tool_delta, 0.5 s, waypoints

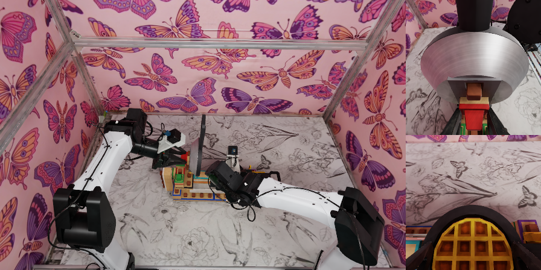R 105 737 436, 2 66 75, 100 0 -2, 93. L -55 632 430, 88 48 3, -2 9 -100, 31. Camera 879, 1 77 64, 100 -1 0

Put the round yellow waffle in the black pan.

R522500481500500500502 L500500500500500501499
